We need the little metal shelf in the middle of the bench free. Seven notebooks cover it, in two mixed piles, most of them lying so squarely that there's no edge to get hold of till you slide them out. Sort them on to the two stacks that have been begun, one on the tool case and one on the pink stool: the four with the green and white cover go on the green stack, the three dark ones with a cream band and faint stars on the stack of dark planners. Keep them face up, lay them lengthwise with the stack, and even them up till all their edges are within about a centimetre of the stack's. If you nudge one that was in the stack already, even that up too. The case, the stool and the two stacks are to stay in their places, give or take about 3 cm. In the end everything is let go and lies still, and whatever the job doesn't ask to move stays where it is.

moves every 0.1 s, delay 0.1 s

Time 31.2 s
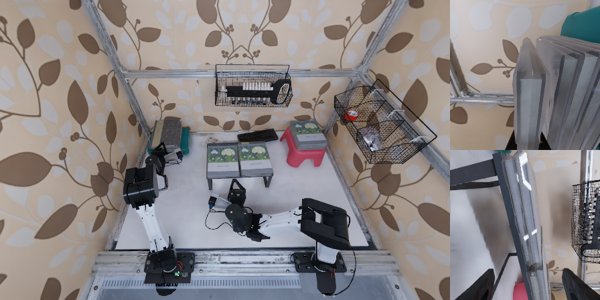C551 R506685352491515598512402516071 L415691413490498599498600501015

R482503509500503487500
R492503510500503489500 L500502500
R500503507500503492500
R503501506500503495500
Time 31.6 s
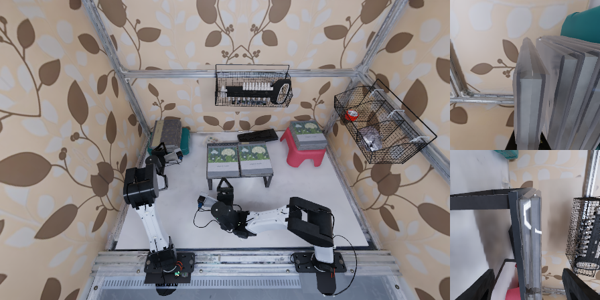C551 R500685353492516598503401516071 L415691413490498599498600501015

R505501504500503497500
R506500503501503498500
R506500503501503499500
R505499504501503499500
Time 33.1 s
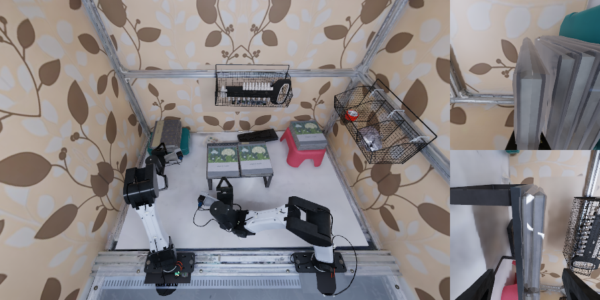C551 R501685354496515599499401515071 L415692413490499600498600501015

R498504522 L500510500
R496504527500500501500 L500511500
R493504527 L500507500502499500505
R492503525 L500506500
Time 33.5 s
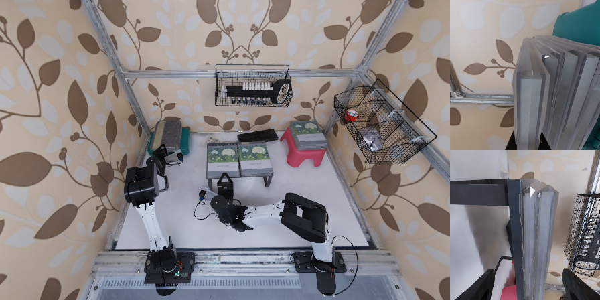C551 R502687363500515599500401515071 L415695413490500600498600500015

R492509516499497501500 L500511500501500500537
R492515509499496500500 L500515500501500500537
R492520502499496500500 L500520499499500499521
R492523500500496500500 L501530497494500498500
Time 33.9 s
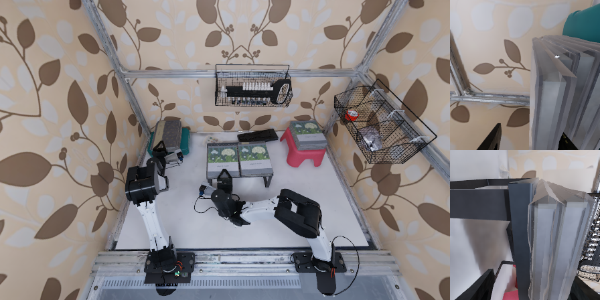C551 R501690367500515599500401515072 L415693414490493599496600507050

R494516494500497500500 L502531492491500498500
R496516489498497498500 L503528487491499498500
R497516480497496496500 L504527478490499489500
R499517474497497495500 L506525470489499480500
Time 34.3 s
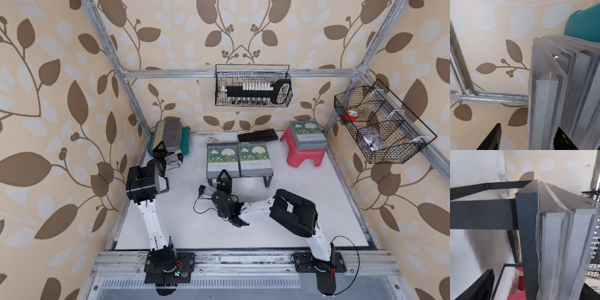C551 R500691367500513599505401513072 L415694413490492599496600508050

R500517468497497495500 L505514467491499462500
R500517466496497494500 L505501469495499446500
R501517471496496494500 L503502476497499435468
R502516477496497493500 L502512482496499428468
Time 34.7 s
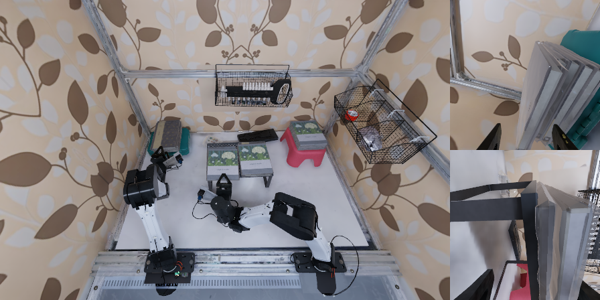C551 R500691361500512599507401512073 L418692404489495599528596508043

R503502487500497493483 L500525488494500435484
R503489494504497493483 L499530491492500442500
R503486497507497492470 L499530493491499460500
R502484500509497493479 L499529493490499475500
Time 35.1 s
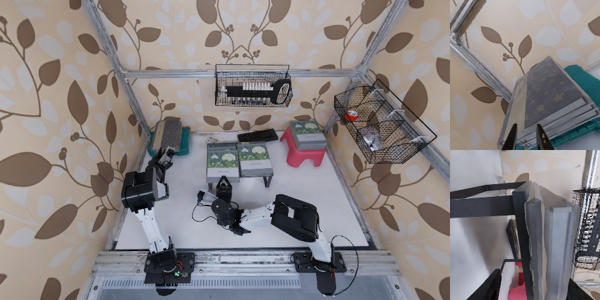C551 R500688359499508600506401509052 L420688403489495599575565511019

R500484500507498495473 L499529493489499486500
R499489498504497496483 L500529493488499491500
R499493498502497497471 L500529493488499494500
R499497497501497498479 L500528493488499495500
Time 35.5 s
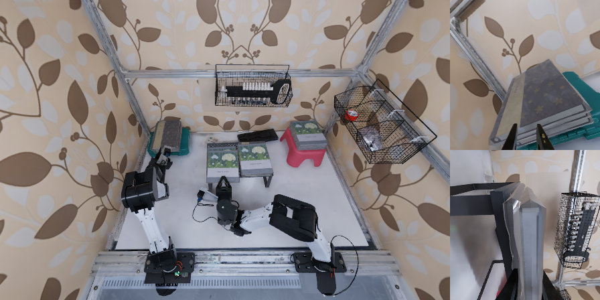C551 R500683359499502600503400502016 L420689402489497599583554511019

R499500497500498498489 L500524494490499496500
R499500498500498498489 L499516496493499498500
R499499498500498499489 L499509498496499499500
R498499498 L499504503
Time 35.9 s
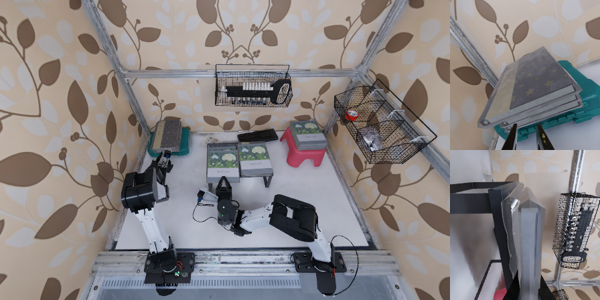C551 R500683359499501600501400501012 L420695401488506599585551507019

R499499498 L499501507
R499494498 L499499512502501501500
R498489498 L499497518503501501500
R497479498501499500490 L500498515503501501500
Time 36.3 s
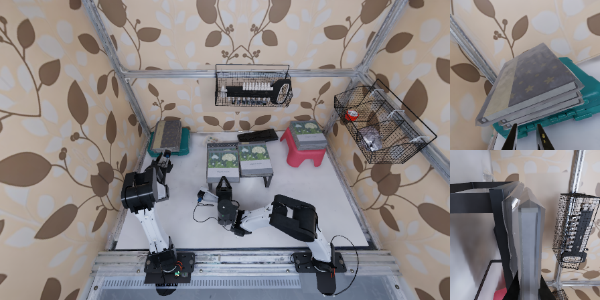C551 R500683359499501600501400501012 L419694402488506599585551507019

R497468498502499500490 L501506510
R497464499503499501490 L501510505
R497461500503499503490 L501509504
R496465500503499505490 L501508504
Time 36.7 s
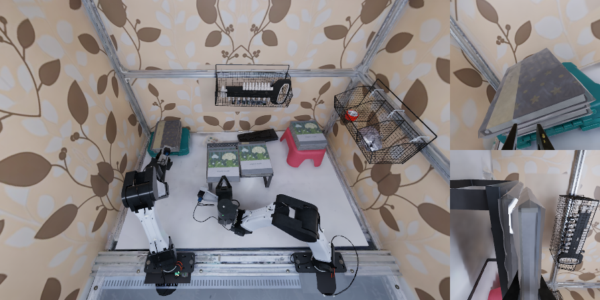C551 R500681359499501600496400501012 L419693404488504599585552508019

R496469500503499505490 L501507504
R496473500503499506490 L501505504
R497475500502499506490 L501501503
R497475500502499507490 L501497502
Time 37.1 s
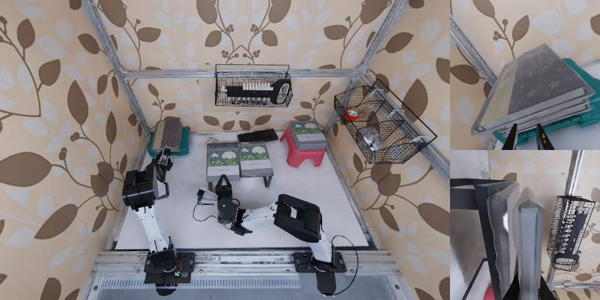C551 R500679359499501600495400501012 L418696405488506599585552507019

R496475500502499507490 L502497501
R497476500503499507490 L502497500
R498483500502499506490 L502498500
R499493499501500503490
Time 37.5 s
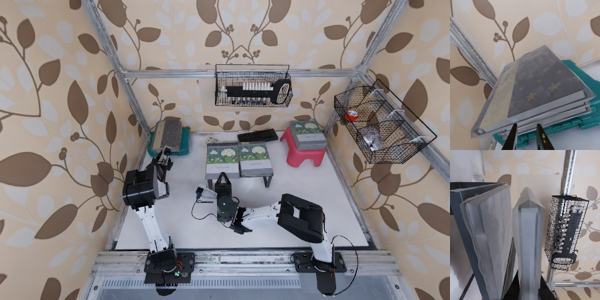C551 R500673359498499600500400499012 L419695405488505599585552508019

hold
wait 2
R500502499
R500502499
R500502499
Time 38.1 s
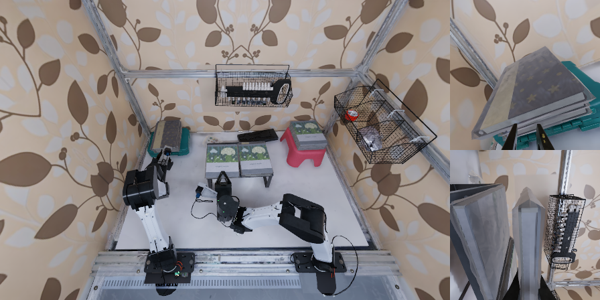C551 R500672359498499600500400499012 L419695405488504599585552508019

R500503499
R500503500
R500503500
R500503500
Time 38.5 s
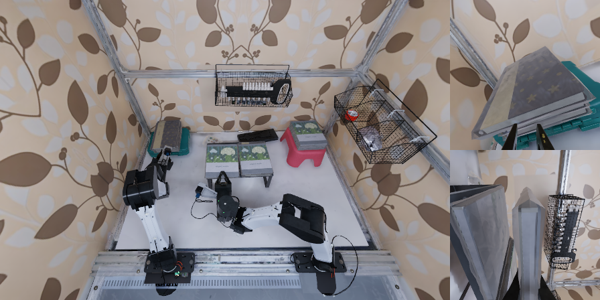C551 R499672359498498600501400499012 L419695405488505599585552508019

R500503500
R506500501 L499501505
R511498502 L499501510501501500500
R528494506500499499490 L499500518502501500500
R544489510 L499500523503501500500
R563480517500499500490 L499499523503501500500
R574475523 L499499521503501500500
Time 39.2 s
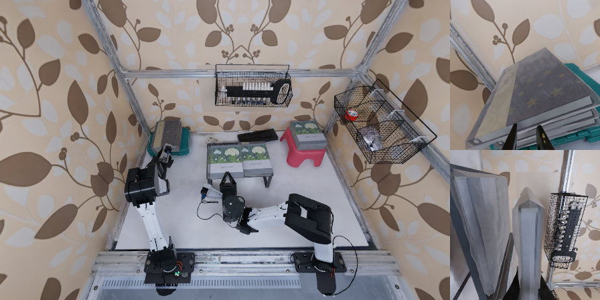C551 R507672360497499600498400499012 L418695411489502599585552509019

R580480524500498501490 L499498514
R579488523499496499490 L500499510
R575496522498494498490 L500499505
R572501522497493497490 L500499504
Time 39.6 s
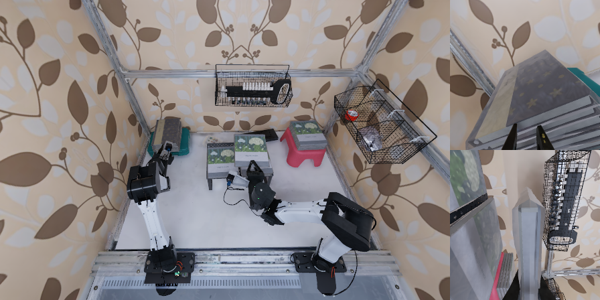C551 R535663368501498600502400498012 L418695415489500599585552509019

R569505522497493497490 L500497497
R568508523497492498490 L501495492
R566512524497491498490 L501490481
R564514524497490498490 L502484472
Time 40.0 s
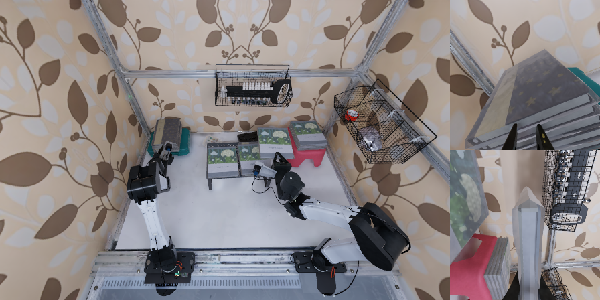C551 R564662378503498600501400498012 L418697414489501599585552508019

R562514524497490499490 L501474474503500500500
R559513524498489500490 L501470480505500500500
R558514526499489500490 L498477488505500500500
R556515530500489500490 L498485492503500500500
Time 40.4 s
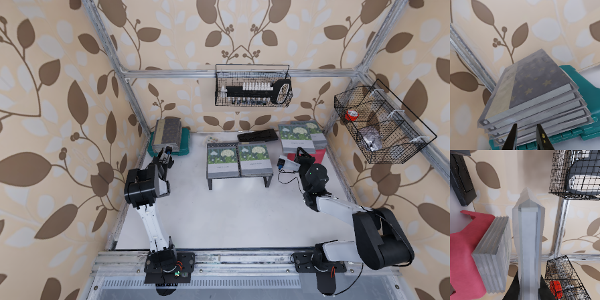C551 R594667388504503600500400503012 L420693407489502599585552508019

R551508532502489500490 L497488495
R546498531506489500490 L497488496
R535494527507490499490 L497488495
R528496523507491498490 L497488495
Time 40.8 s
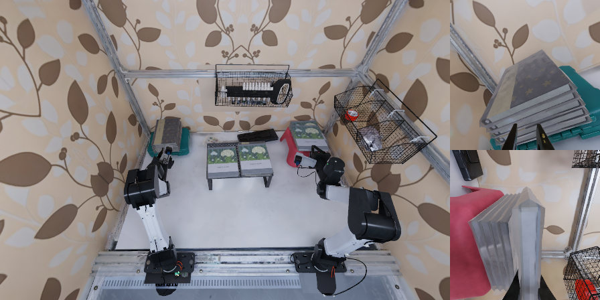C551 R612674398501507600501400507012 L420693407489502599585552508019

R516499516506493498490 L497488496
R509502511505495498490 L498490498
R503499505504496499490 L499495499
R502496502504497499490 L500500500
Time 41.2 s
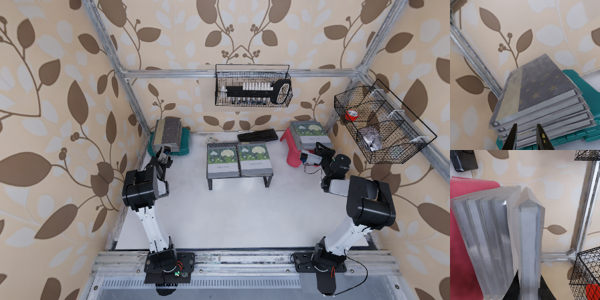C551 R618676403496505600501400505012 L419690406489499599585552510019

R503493501504499499490 L500502500
R505493501504500499490 L500502500
R505495501503500499490 L500502500
R505496501
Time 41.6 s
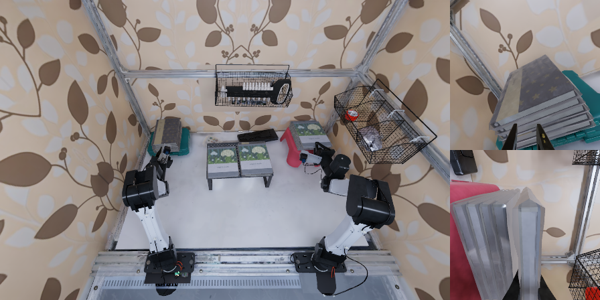C551 R617675404494503600501400503012 L419690406489499599585552509019

R505497500
R503498500
hold
hold
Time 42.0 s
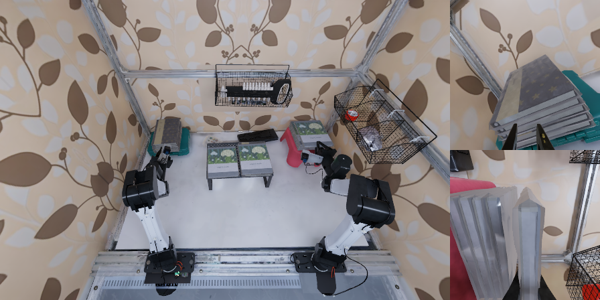C551 R618674404494501600500400501012 L419690406489499599585552509019

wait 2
R500504500
R500507500
R500511500
R500513500
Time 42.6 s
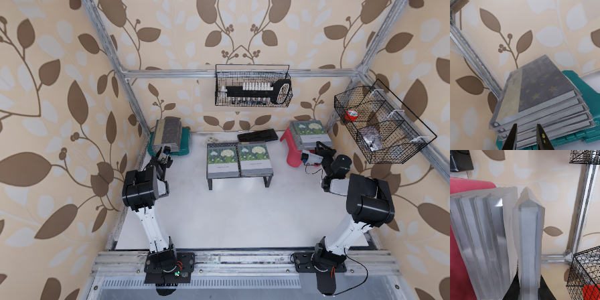C551 R618675404494501600500400501012 L419690406489499599585552509019

R500512499500500500505
R500511498
R499512497500500500537
R499514497499500500537
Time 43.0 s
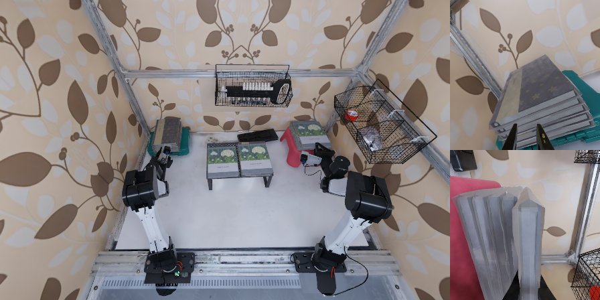C551 R618677405494499600500400499026 L419690406489499599585552509019

R499517496498500500522
R499526495494501501500
R499528490492501502500
R499528485491502502500
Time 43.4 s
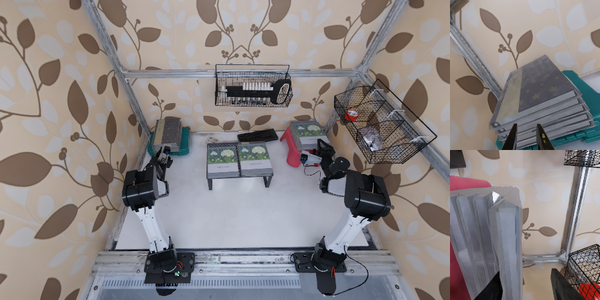C551 R618675405494493600498400493047 L419690406489499599585552509019

R498527475489502511500
R498521467489503519500
R498510464490503538500
R499502465491503553500
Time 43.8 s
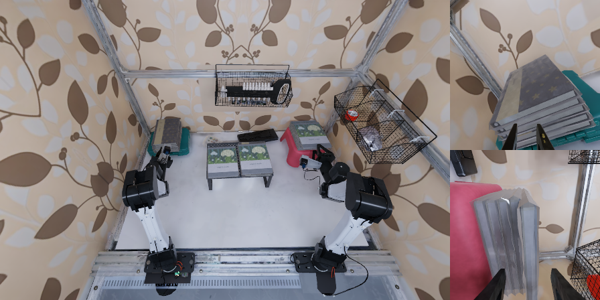C551 R617679398494497600508400498047 L419690406489499599585552509019

R501507474490502565469
R502517481488501572469
R502526489487500566482
R502530491487500558500
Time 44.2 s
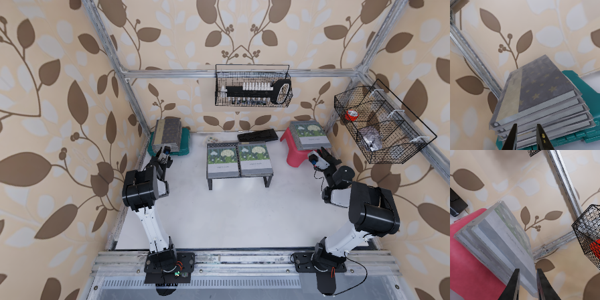C551 R617674392495494600558419498017 L419690406489499599585552509019

R502528492488501540500
R502526493488502526500
R502526493489502515500
R501525493489502509500
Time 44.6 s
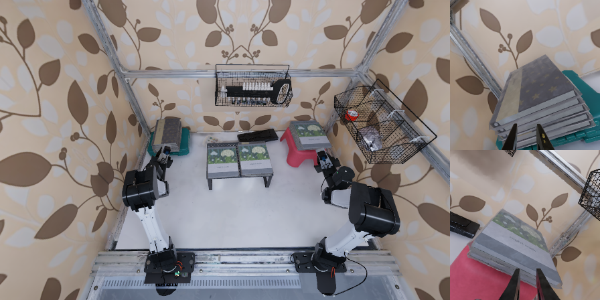C551 R617677392494496600583444502017 L419690406489499599585552509019

R501524493490502506500
R501524493490502505500
R501521498491502504500
R501515504494501502500
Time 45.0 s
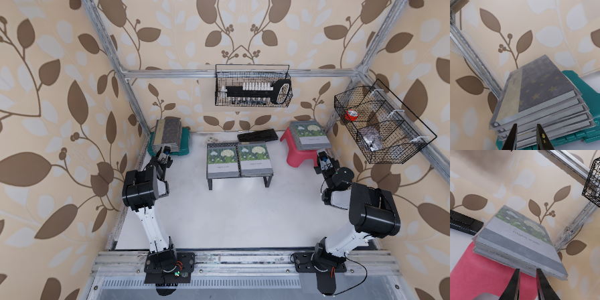C551 R617680391495500600586449504017 L419690406489499599585552509019

R500510511496500501500
R499507516
R498507515
R499509510497499501500
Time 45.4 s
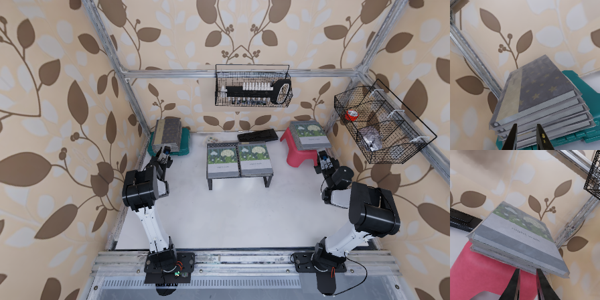C551 R618680392497501600586450503017 L419690406489499599585552509019

R496510506497498501500
R496510506497498500500
R496510505497498500500
R496509505497498500500
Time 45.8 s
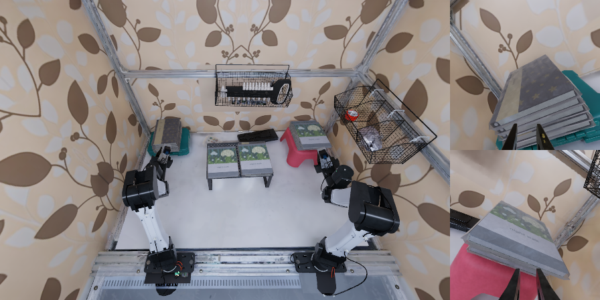C551 R619681393497502600587450503017 L419690406489499599585552509019

R496507504
R496504503
R497502502
R498501501
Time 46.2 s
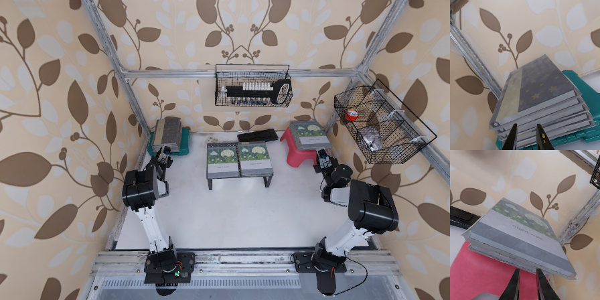C551 R618683394496504600587451505017 L419690406489499599585552509019

hold
hold
hold
R499499506
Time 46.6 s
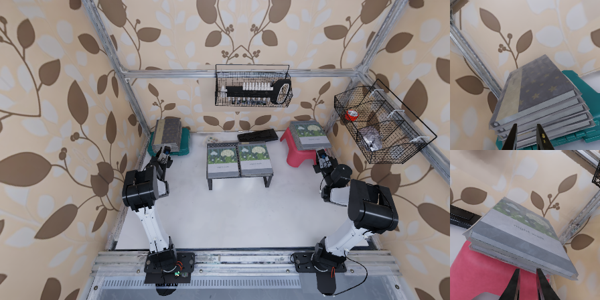C551 R618683394496504600587450505017 L419690406489499599585552509019

R498499512501499500500
R498499520502498500500
R498500523
R499499522503498500500
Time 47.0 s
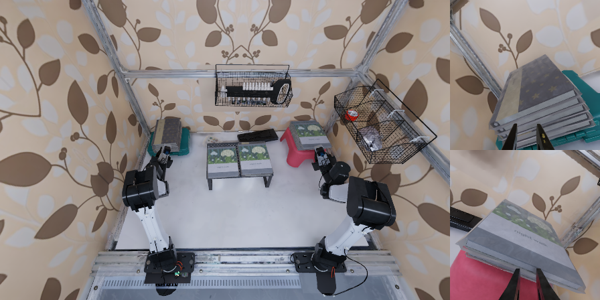C551 R617683399494504600586450507017 L419690406489499599585552509019

R498497520503499500500
R500497514
R499495510
R500495505
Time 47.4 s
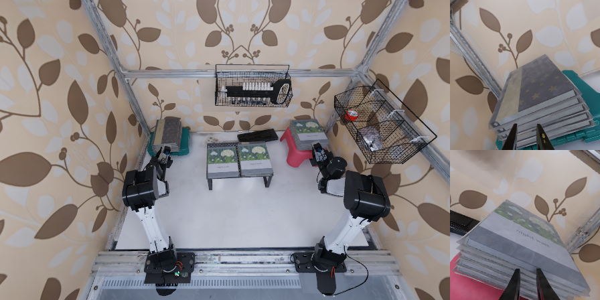C551 R616683405492502600586450508017 L419690406489500599585552509019

R501497502
R500499494501500500500
R499498487501500499500
R490499473500501494500
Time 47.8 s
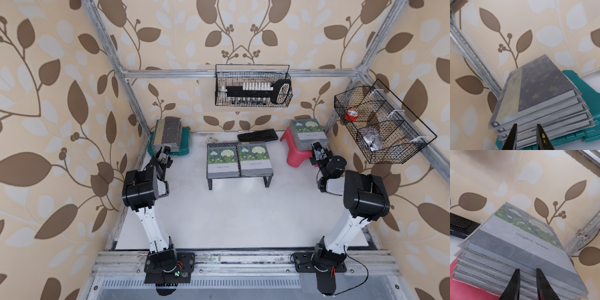C551 R616683406492502600586450508017 L419690406489500599585552509019

R481497460500502490500
R465490450502502482505
R455486446504502477505
R451492444503503473515
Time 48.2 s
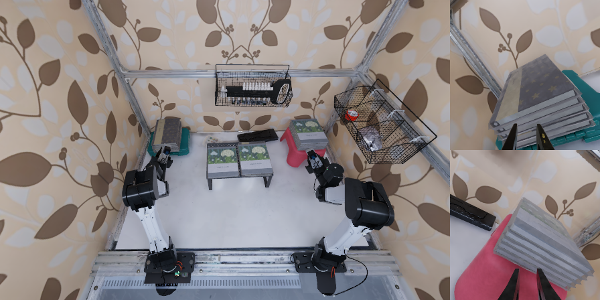C551 R604685391489507599579440513021 L419690406489500599585552509019

R452497443502505472513
R454500445501506471519
R457504445500507470513
R459508449499509470519
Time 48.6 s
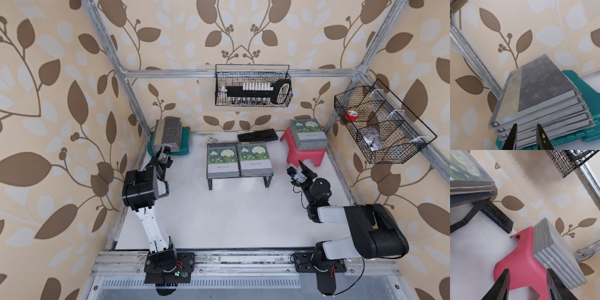C551 R584683375485507599561422515041 L419690406489500599585552509019

R461513453498510469512
R460515460497511469519
R461514466497512469513
R463510478498513471512
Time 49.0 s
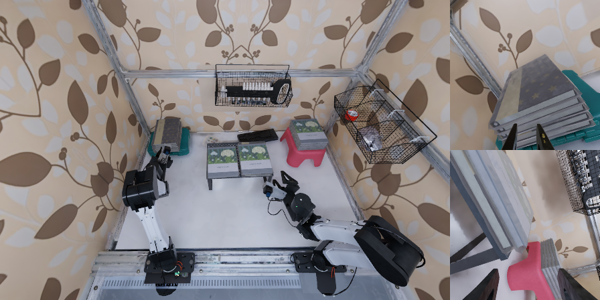C551 R558685357481512597531407518068 L419690406489500599585552509019

R464504489500513474506
R473501499501513478500
R478500503502511482500
R491500508501509486500
